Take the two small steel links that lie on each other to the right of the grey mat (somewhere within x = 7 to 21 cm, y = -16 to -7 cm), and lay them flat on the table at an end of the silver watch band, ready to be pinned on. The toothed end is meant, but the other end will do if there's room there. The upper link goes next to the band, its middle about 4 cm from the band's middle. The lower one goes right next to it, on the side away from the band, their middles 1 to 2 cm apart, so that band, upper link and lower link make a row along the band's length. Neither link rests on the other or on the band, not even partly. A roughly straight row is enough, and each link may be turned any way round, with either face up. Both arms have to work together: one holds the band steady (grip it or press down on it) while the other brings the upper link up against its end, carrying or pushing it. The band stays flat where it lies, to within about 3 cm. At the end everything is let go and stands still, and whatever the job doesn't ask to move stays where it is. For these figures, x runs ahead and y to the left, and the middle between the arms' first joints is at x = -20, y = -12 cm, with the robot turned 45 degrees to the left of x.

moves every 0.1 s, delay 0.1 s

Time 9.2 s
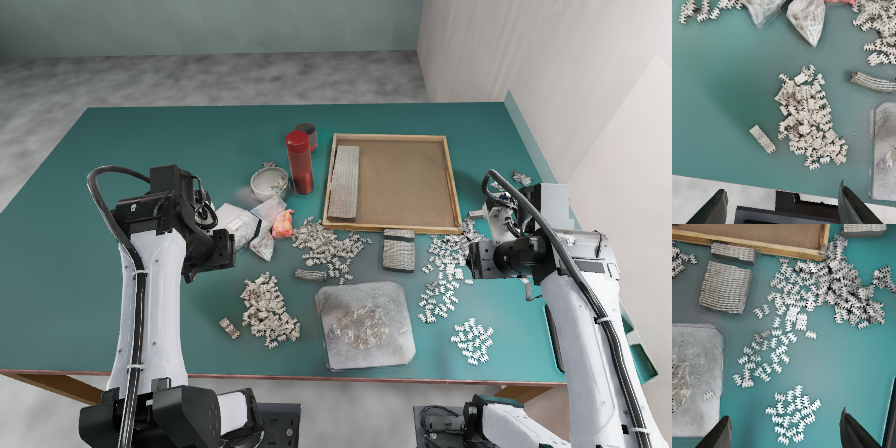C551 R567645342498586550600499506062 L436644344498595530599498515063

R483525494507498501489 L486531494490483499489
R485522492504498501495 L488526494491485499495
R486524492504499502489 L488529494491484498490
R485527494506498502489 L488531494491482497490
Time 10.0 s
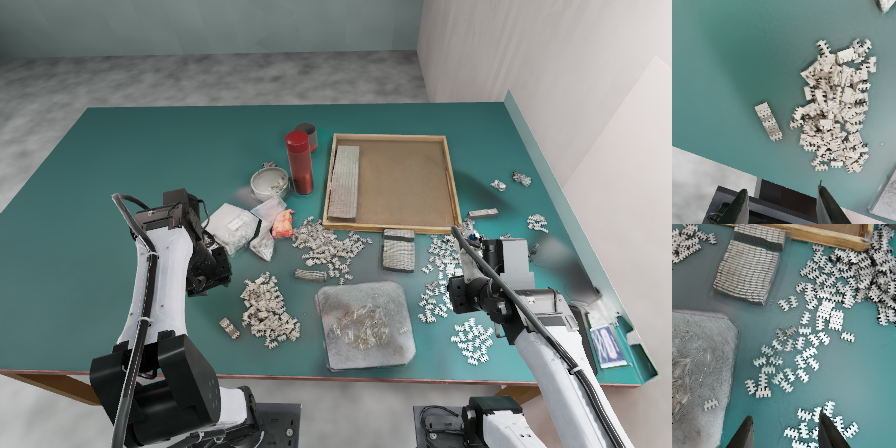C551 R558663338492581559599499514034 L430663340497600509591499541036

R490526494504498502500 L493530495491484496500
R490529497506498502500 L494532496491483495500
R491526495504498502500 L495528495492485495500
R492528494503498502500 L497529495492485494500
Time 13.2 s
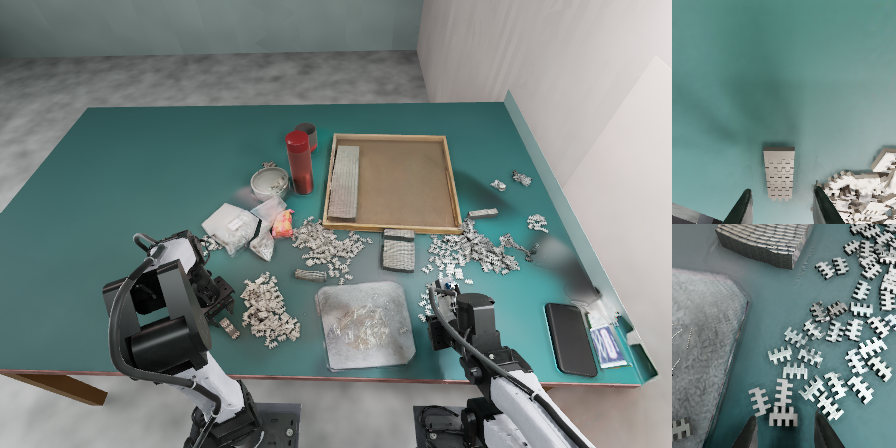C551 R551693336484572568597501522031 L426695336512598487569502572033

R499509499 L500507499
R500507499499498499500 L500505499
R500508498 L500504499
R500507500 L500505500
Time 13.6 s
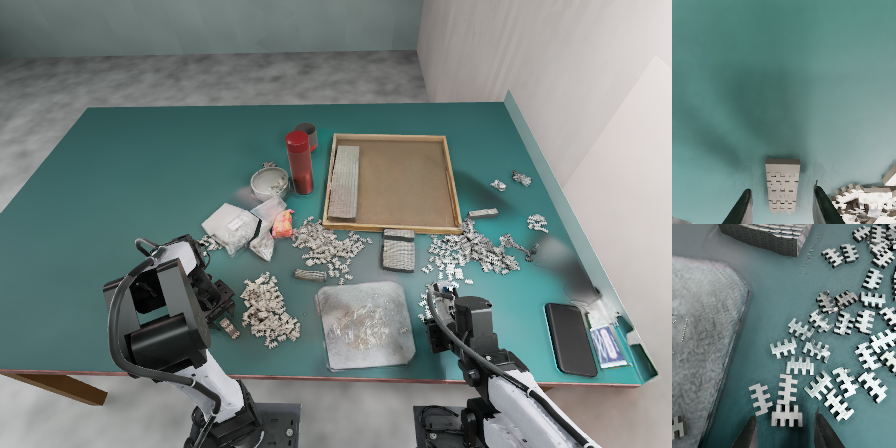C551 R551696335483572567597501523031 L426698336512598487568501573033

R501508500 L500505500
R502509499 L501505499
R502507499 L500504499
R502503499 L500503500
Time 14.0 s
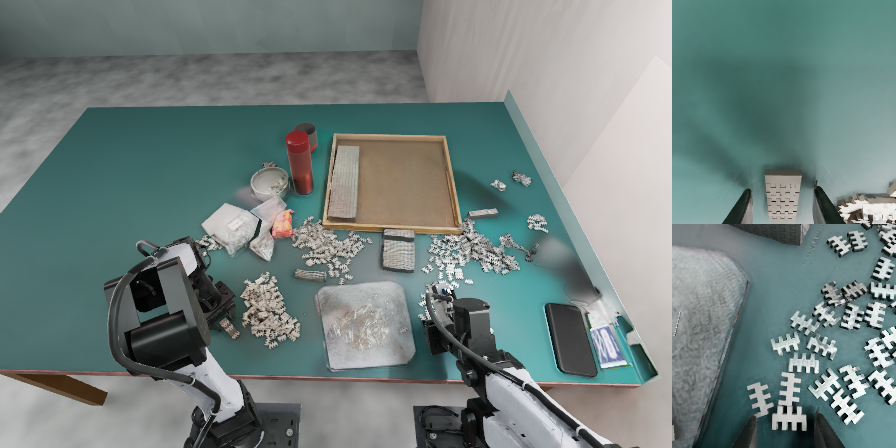C551 R551698335483573566597502524031 L426699336513598487568501573033

R502502499
R502502499
R502502499
R502502499
R502502499
R502502499
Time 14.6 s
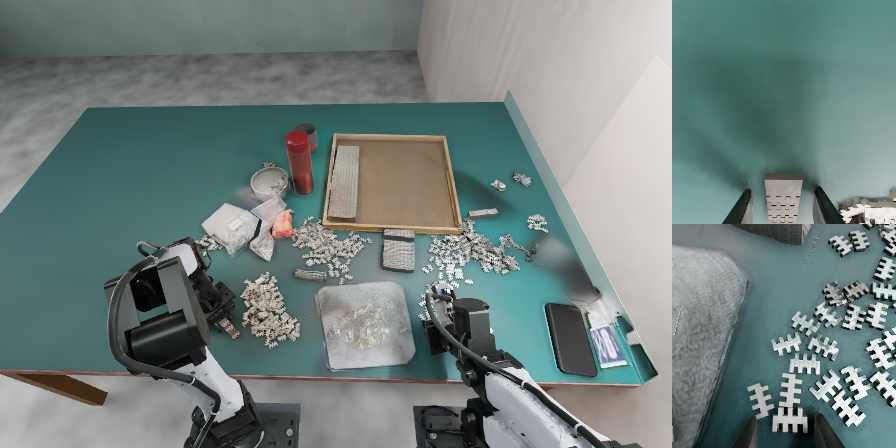C551 R551698335482573566597502524031 L426700336513598487568501573033

R502501499
R501501499
hold
R501502499
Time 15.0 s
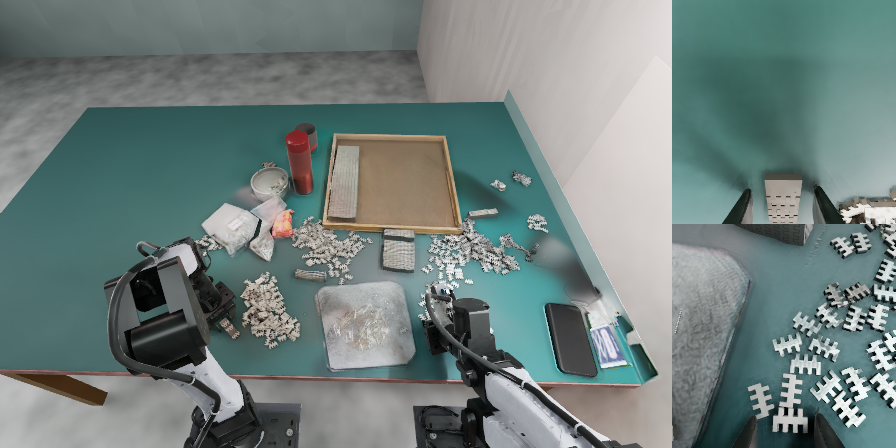C551 R550698335482573566597501525031 L426700336513598487569501573033

R501501499
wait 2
R502501499
R502501500499501499495 L500501500499500500495
R502501500499501499495 L500501500499500500495
R502501500500501499492 L500501499499500501492
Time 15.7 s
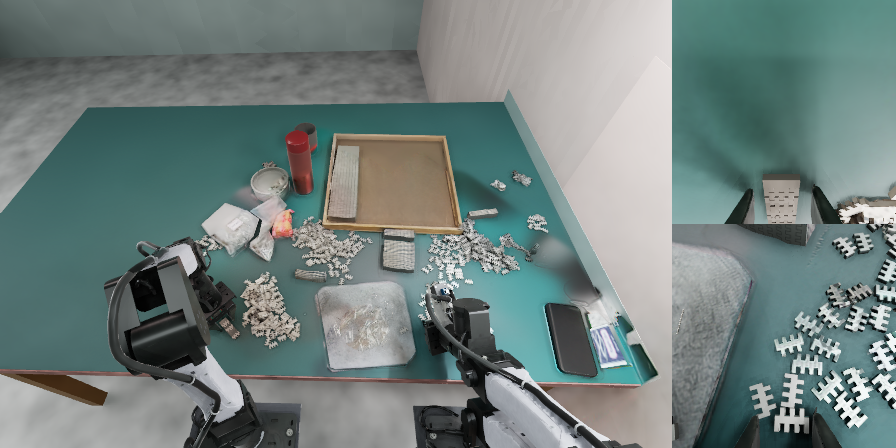C551 R550698335482573566597501526028 L426700336513598487569500573030

R502500501500501499492 L500500499499500501492
R502500500500502499492 L499500498499500501492
R502500501500502499492 L498500498499500502492
R502500501500501499492 L498500498499500502492
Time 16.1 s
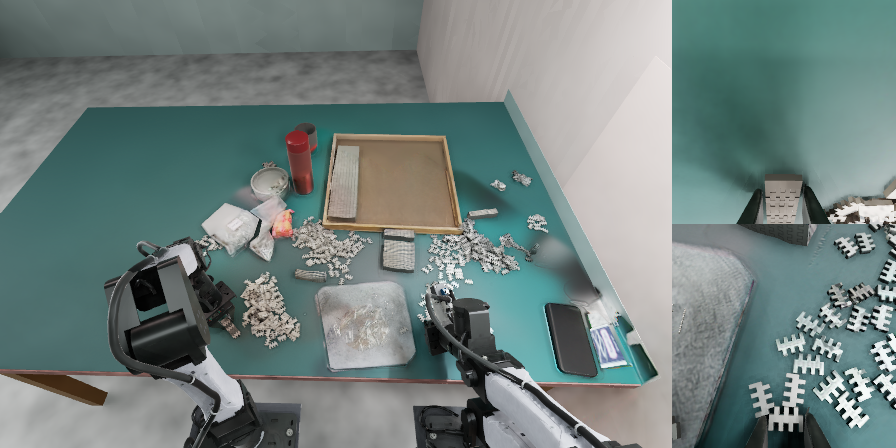C551 R550698335481573566597501526020 L427700336514598488569499573021

R503500501500502499495 L498500498499500502495
R502499501501501499506 L498500498499500502495
R502496501 L498500498499500502506
R502494500502501500500 L498500498
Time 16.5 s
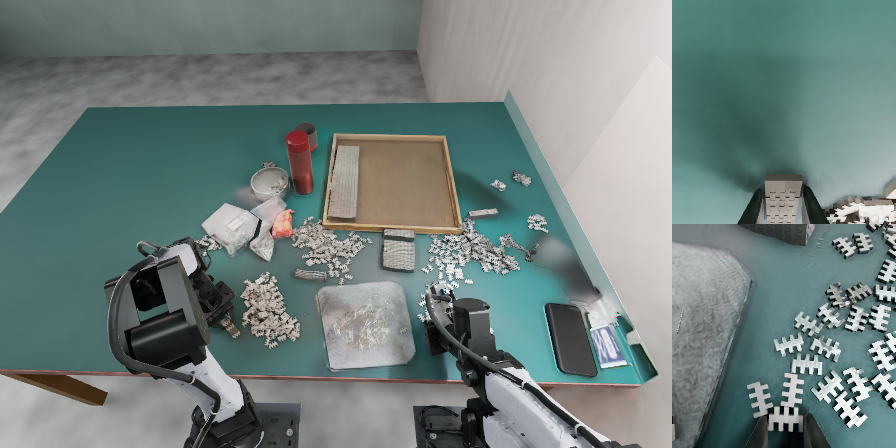C551 R550698335482573566597501526019 L427700336514598488569499573020

R501490502504501501500 L498500498
R499487505506500501500 L498500498
R496485507507499503500 L498500498
R494485507507498503500 L498500498
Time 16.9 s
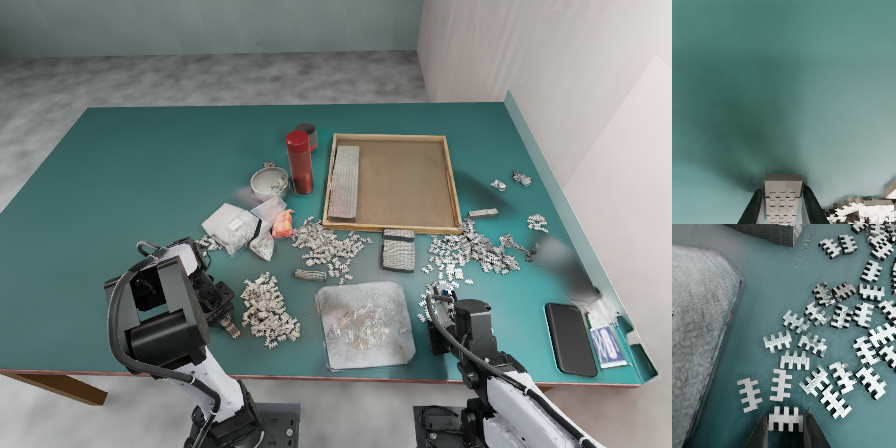C551 R552697335486572568597498523019 L427700336514598488569499573020

R493485506507498504500 L498500498
R493485506507497504500 L498500498
R493485506507497504500 L498500498
R492488504505497504500 L498500498
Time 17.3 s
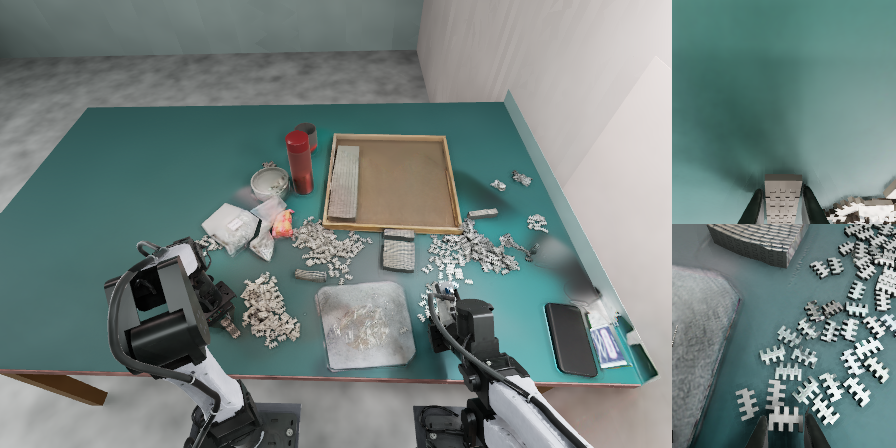C551 R553694337486568572597496522020 L427700336514598488569499573020

R492490503504497504500 L498500498
R492492503503497504500 L498500498
R492493503503497504500 L498500498
R492494503503497504500 L498500498
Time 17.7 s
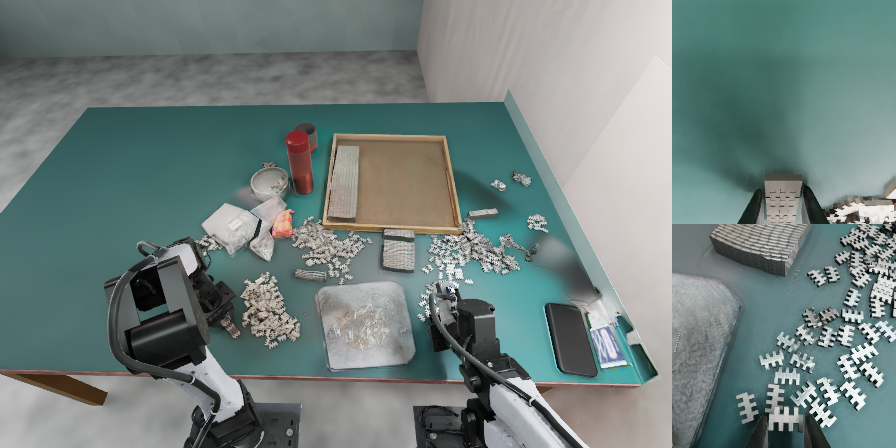C551 R553693337486567573598496522020 L427700336514598488569499573020

R493494502503497504500 L498500498
R494494502502497504500 L498500498
R494495502502498503500 L498500498
R495497501501498503500 L498500498
R497497501 L498500498
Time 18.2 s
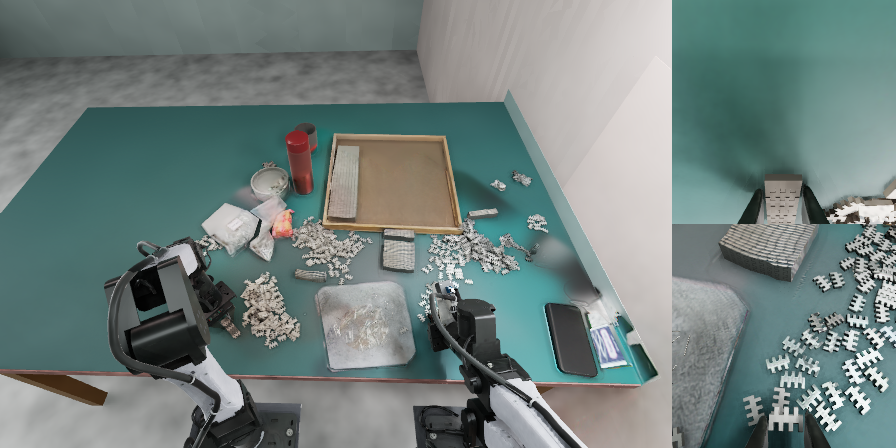C551 R551692337484565574597498523020 L427700336514598488569499573020

R498499500 L498500498
L498500498
L498500498
L498500498
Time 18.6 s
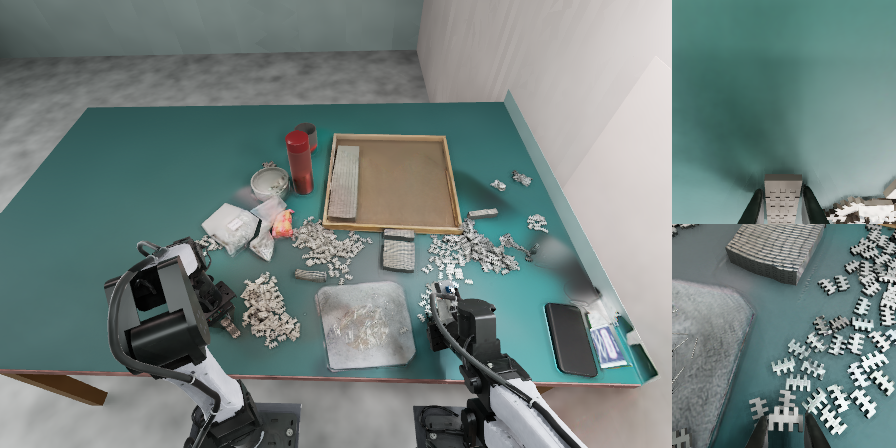C551 R551692337482565574597499524020 L427700336514598488569499573020

R488496499500499499500 L498500498
R476492497500498499500 L498500498
R467489496500497499500 L498500498
R467485499500498499500 L498500498
R468483502501499499500 L498500498
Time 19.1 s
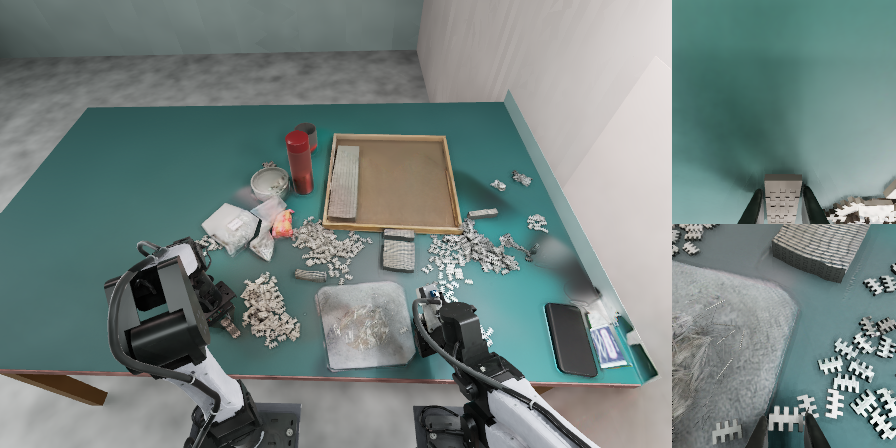C551 R540691334475566571594500533020 L427700336514598488569499573020

R468485502501499499500 L498500498
R467489500500499498500 L498500498
R466488501501499499500 L498500497
R464486502502498499500 L498500498
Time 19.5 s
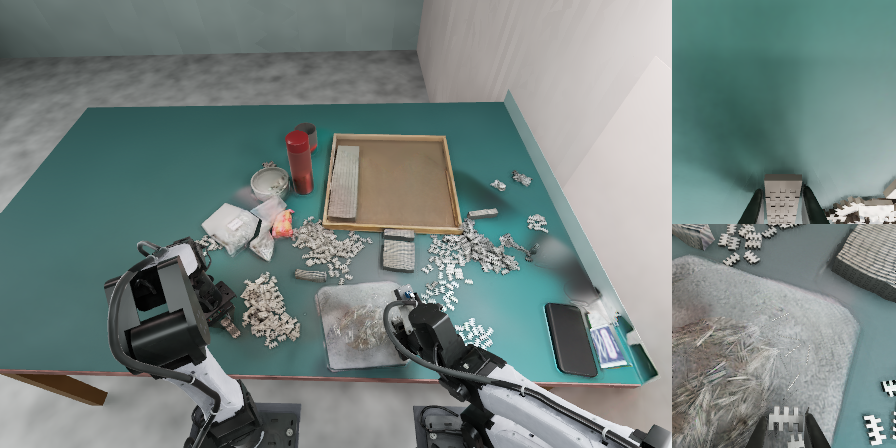C551 R526690332469569566590500543020 L427700336514598488569499573020

R462486502502498500500 L498500498
R462486503502498500500 L498500498
R461487502502497500500 L498500498
R459489501502496500500 L498500498
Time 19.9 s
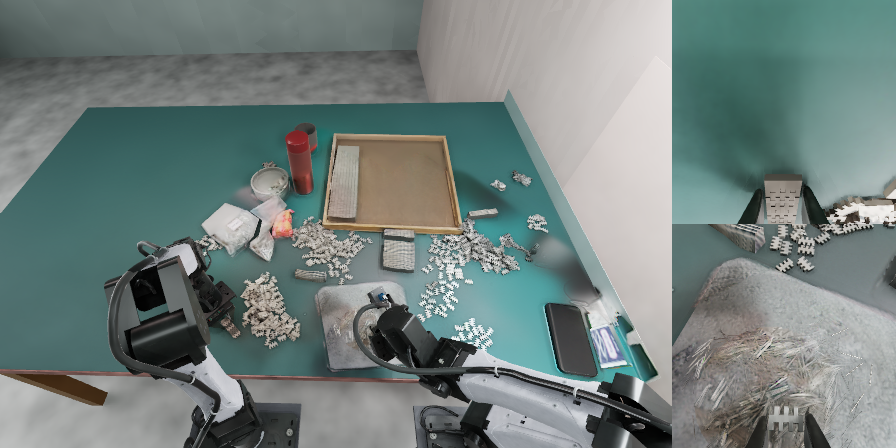C551 R513688330465570562587500549020 L427700336514598488569499573020

R459489501502496500500 L498500498
R458490500502495500500 L498500498
R457491500502495500500 L498500498
R457492499502495500500 L498500498
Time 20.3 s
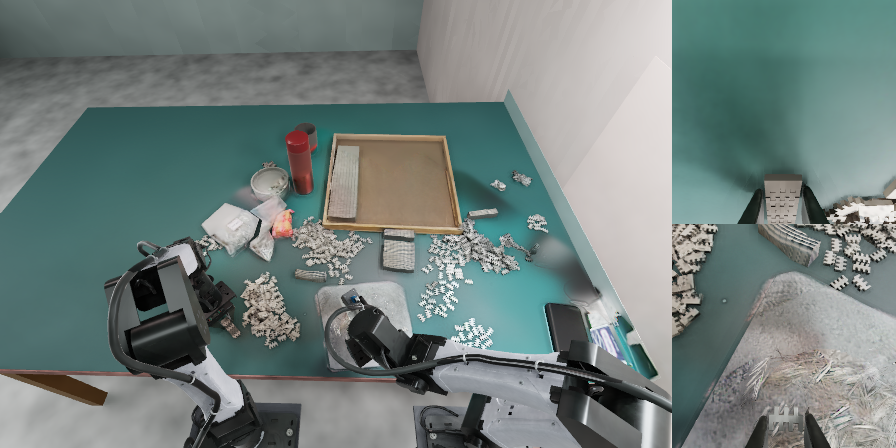C551 R501688328461571559583500556020 L427700336514598488569499573020

R456493499502495500500 L498500498
R455493499502494500500 L498500498
R456494499502494500500 L498500498
R455495499501493499500 L498500498
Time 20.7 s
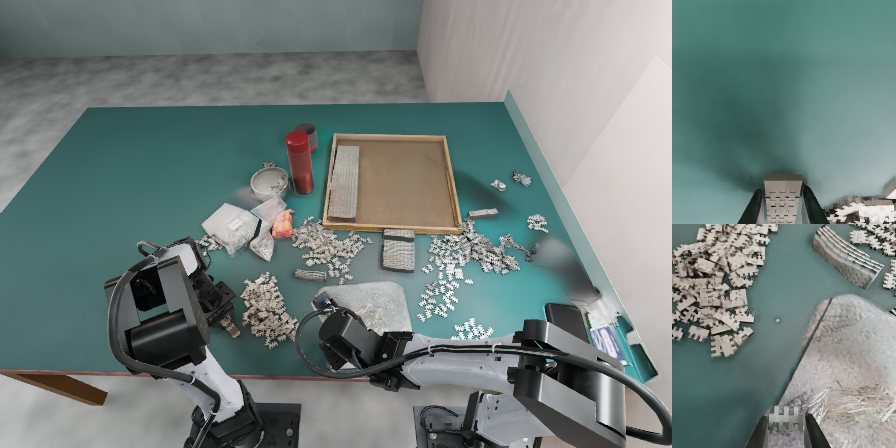C551 R487687326456572554578500563020 L427700336514598488569499573020

R454496497501493499500 L498500498
R454497496501492499500 L498500498
R455500494500491498500 L498500498
R454502494500490498500 L498500498
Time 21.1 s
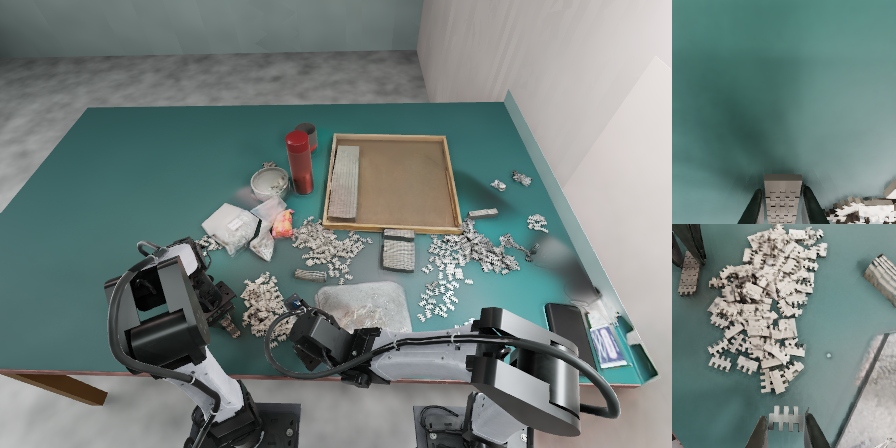C551 R471687325452572550573501568020 L427700336514598488569499573020

R455503494500490497500 L498500497
R455505493501489497500 L498500498
R455507494501489497500 L498500498
R457508494501490497500 L498500498
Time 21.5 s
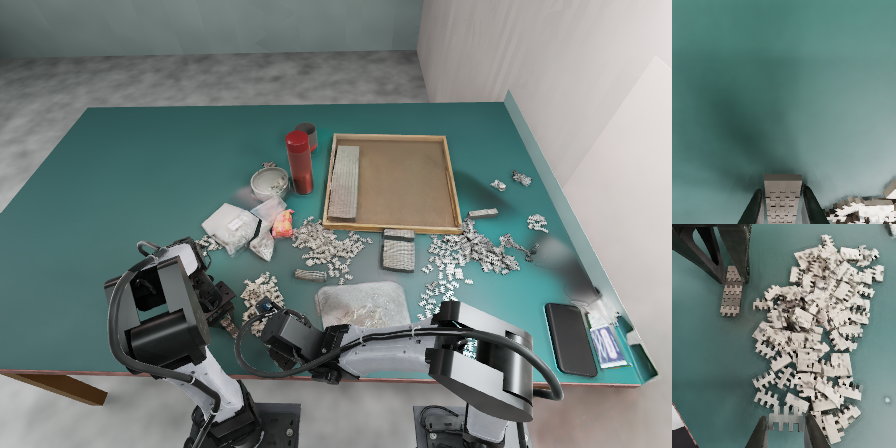C551 R459688324448572546568502574020 L427700336514598488569499573020

R470506495501492497500 L498500498
R475507496501494497500 L498500498
R477507498502496498500 L498500498
R476508498502497498500 L498500498
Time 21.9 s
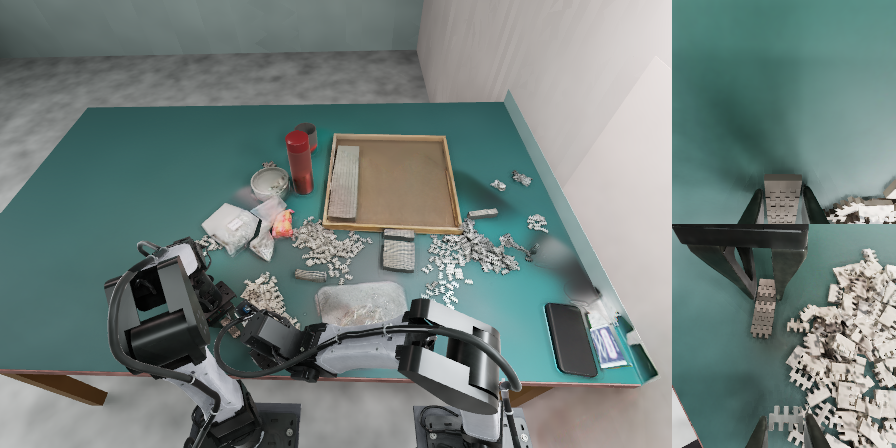C551 R448690324446573542563502578020 L427700336514598488569499573020

R480509497502498497500 L498500498
R482506498502498498500 L498500498
R486506500502499498500 L498500498
R489507501502499498500 L498500498
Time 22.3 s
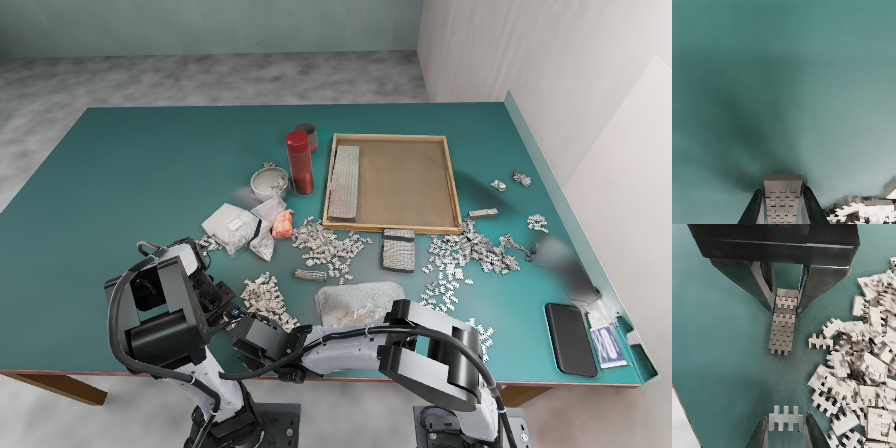C551 R444692323446573541562502579020 L427700336514598488569499573020

R489509502502499498500 L498500498
R489509502502499498500 L498500498
R489508502502499498500 L498500498
R490505501 L498500498
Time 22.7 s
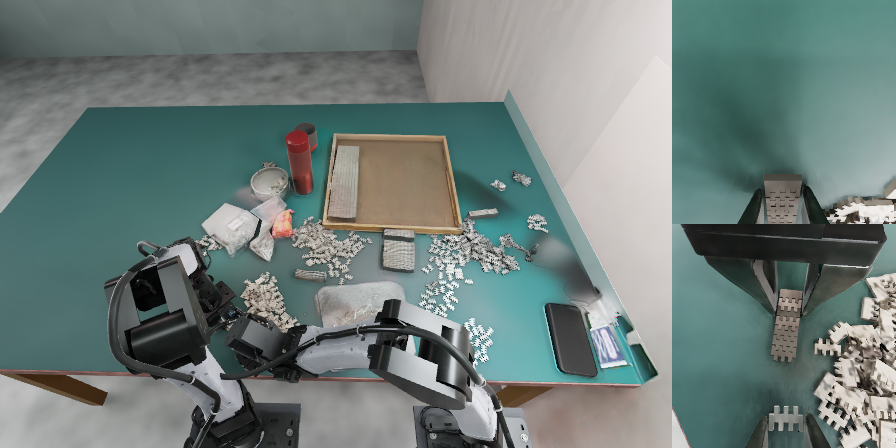C551 R442694324446574541562502579020 L427700336514598488569499573020

R492502501 L498500498
R494502500 L498500498
R494502500 L498500498
R494502500 L498500498
R494502500 L498500498
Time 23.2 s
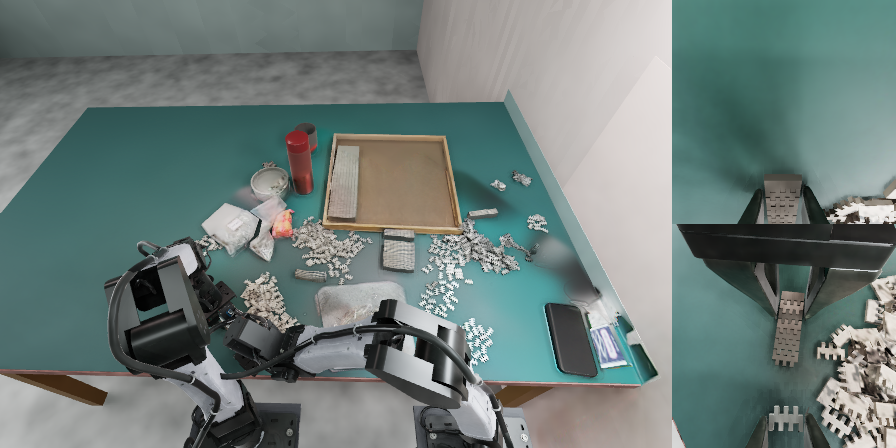C551 R441695324446574541562502579020 L427700336514598488569499573020

R496502500 L498500498
R499502500 L498500498
L498500498
L498500498
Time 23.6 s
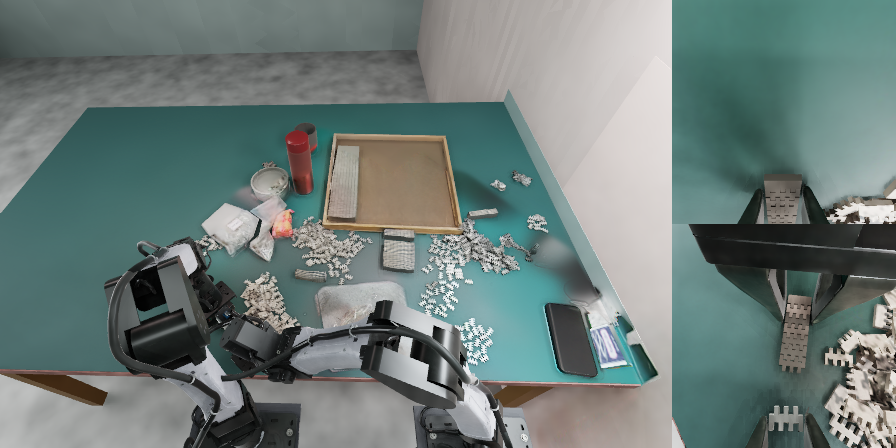C551 R440695324446574541561500579020 L427700336514598488569499573020

L498500498
L498500498
L498500498
L498500498
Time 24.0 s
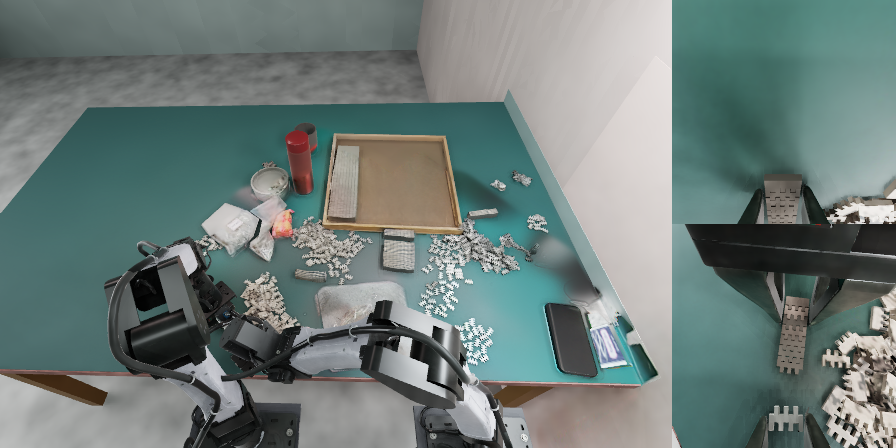C551 R440695324447574542561500579020 L427700336514598488569499573020

R498501500 L498500498
R496502501501499501500 L498500498
R496504501 L498500498
R497505501 L498500498
R498505501 L498500498
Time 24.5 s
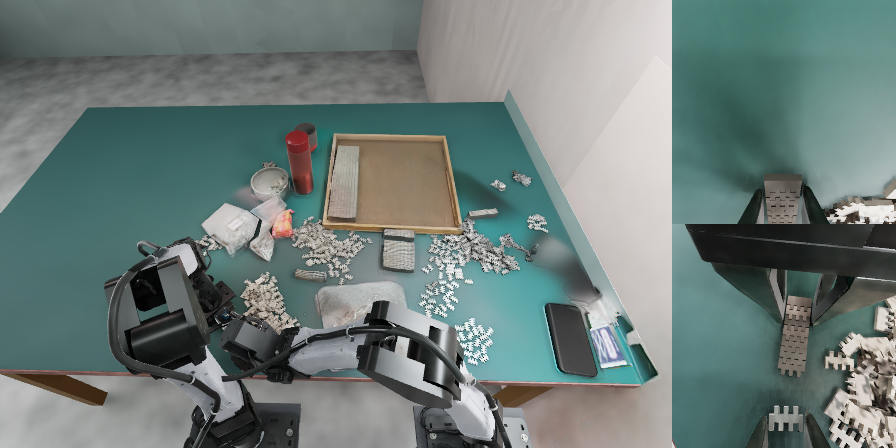C551 R439696324447574542561499579020 L427700336514598488569499573020

R498505501 L498500498
R499505500 L498500498
R500505500 L498500498
R500504500 L498500498
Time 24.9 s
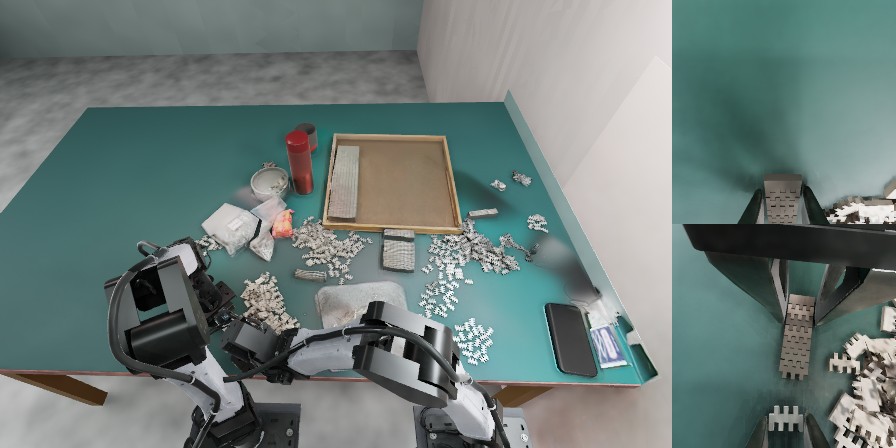C551 R438698324446573542561499580020 L427700336514598488569499573020

R501504500 L498500498
R501504500499501500514 L498500498
R501503500499501500510 L498500498
R501502500 L498500498
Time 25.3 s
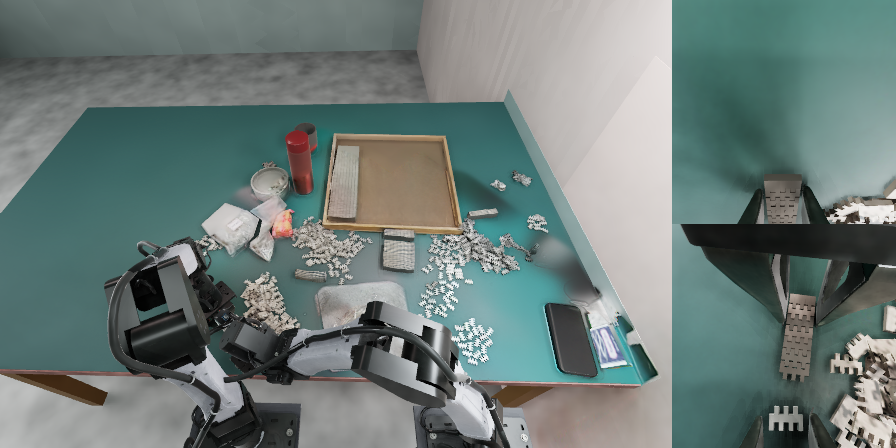C551 R438698324446573542560499580028 L427700336514598488569499573020

L498500498
L498500497
L498500498
L498500498
R501500500 L498500498
R500498500 L498500498
R500498500500500501500 L498500498
R499498501 L498500498
L498500498
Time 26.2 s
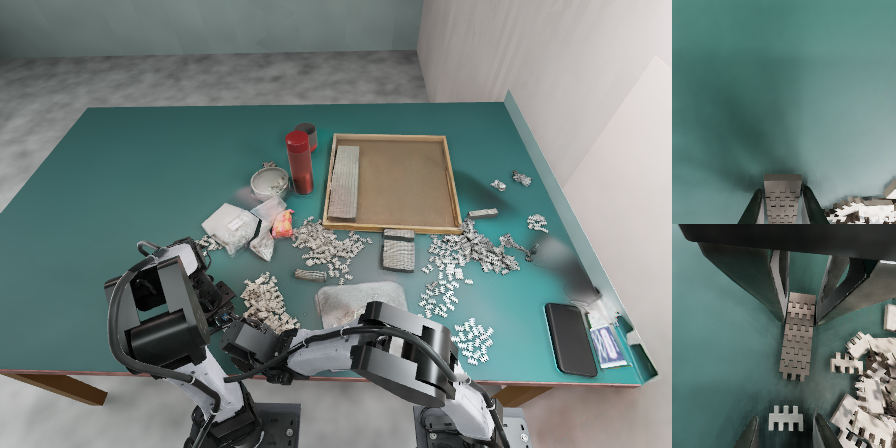C551 R438698324446573542561499579030 L427700336514598488569499573020

L498500498
L498500498
L498500498
L498500498
L498500498
L498500498
L498500498
L498500498
L498500498
L498500498
L498500498
L498500498
R500499500 L498500498
L498500498
L498500498
L498500498
L498500498
L498500498
L498500498
L498500498
L498500498
L498500498
L498500498
L498500498
L498500498
L498500498
L498500498
R499498500 L498500498
R499497501501500501500 L498500498
R498497501501500501495 L498500498
R499497501501500501495 L498500498
R499497501501500501492 L498500498
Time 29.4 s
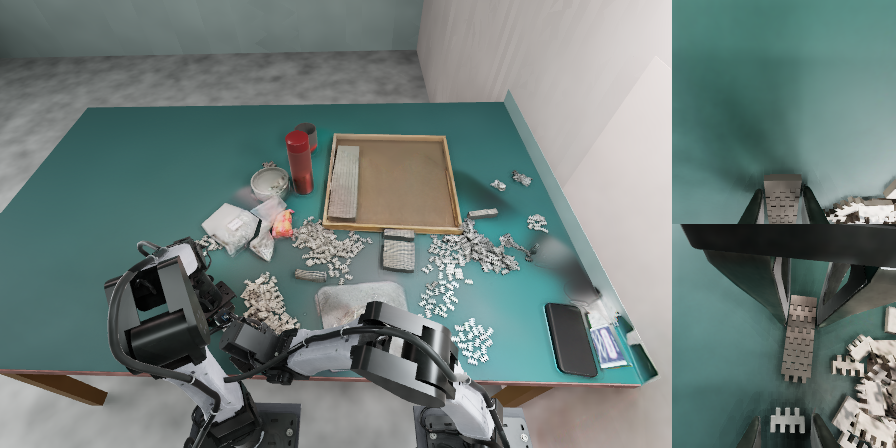C551 R438698324446573542561500580026 L427700336514598488569499573020

R499498501501500501492 L498500498
R499497501501500501492 L498500498
R500498501500500500492 L498500498
R500499500500500500495 L498500498
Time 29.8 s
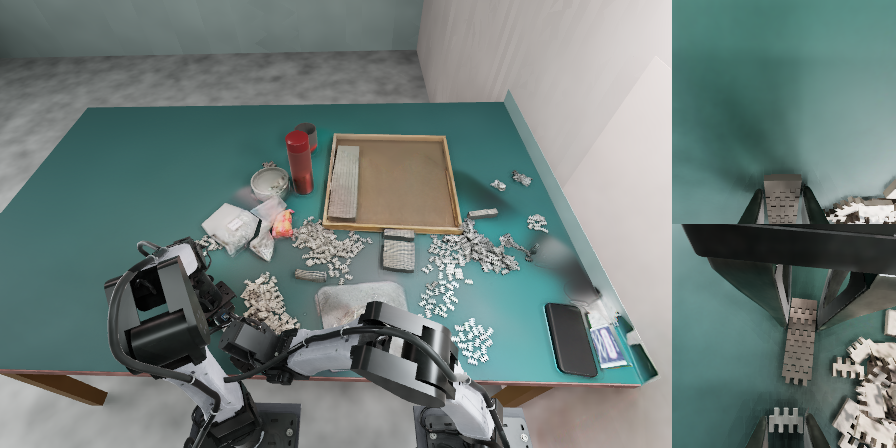C551 R438698324445572542560500580019 L427700336514598488569499573020

R500499500500500500495 L498500498
R498497500501500502506 L498500498
R496495502501500503500 L498500498
R496496504502502503500 L498500497
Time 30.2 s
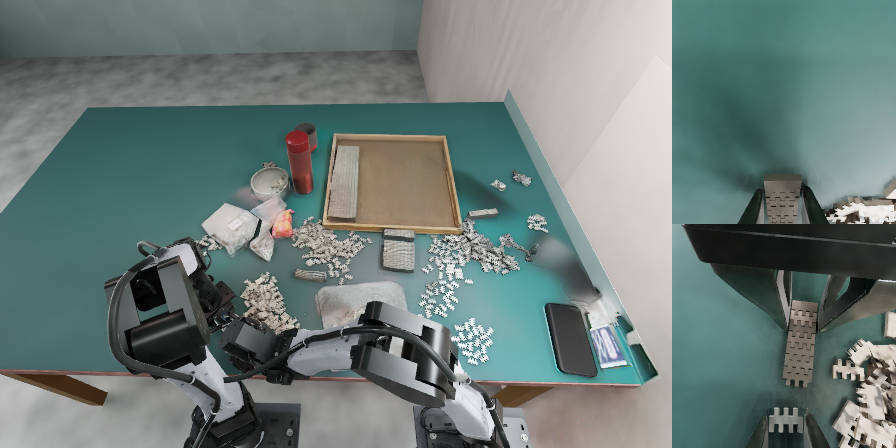C551 R437697325444572542560500580019 L427700336514598488569499573020

R498499506503503502500 L498500498
R499501506503503501500 L498500498
R500505506503503500500 L498500498
R500508507502503500500 L498500498
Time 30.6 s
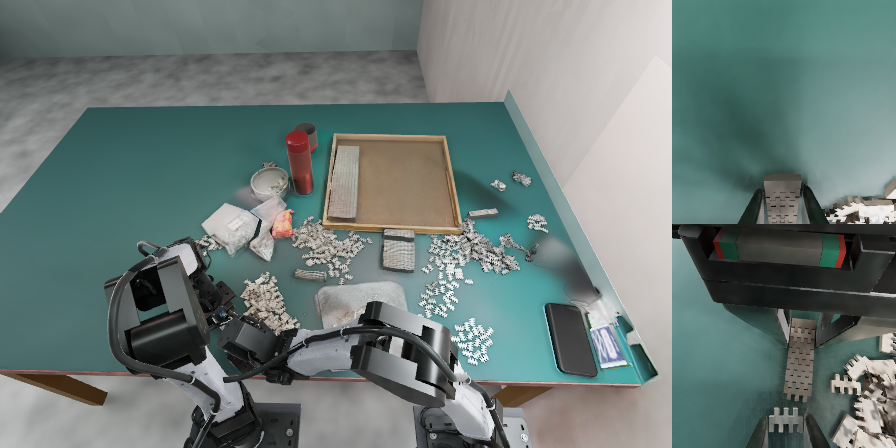C551 R435695326442568544561501579019 L427700336514598488569499573020

R501509505502503500500 L498500498
R502512503 L498500498
R504514502500502497500 L498500498
R505515501499502496500 L498500498
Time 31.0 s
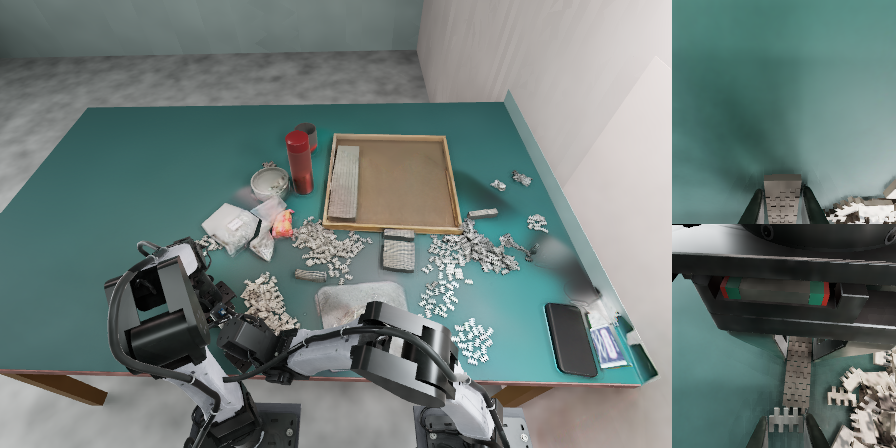C551 R434693327440565547562501578019 L427700336514598488569499573020

R504515501499502497500 L498500498
R504515501500501497500 L498500498
R504514501499501497500 L498500498
R503511501 L498500498
R502505500 L498500497
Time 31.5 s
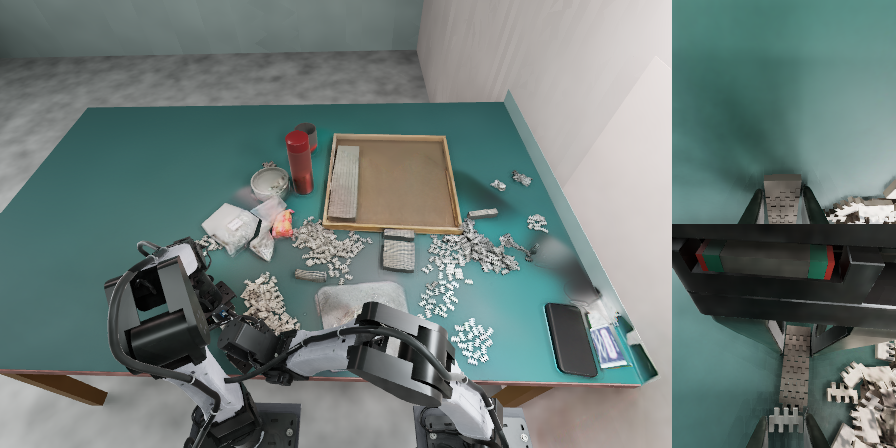C551 R435696327442567547563500578019 L427700336514598488569499573020

R501502500 L498500498
L498500498
L498500498
L498500498
L498500498
L498500498
L498500498
R500497499 L498500498
R499492499500500501500 L498500498
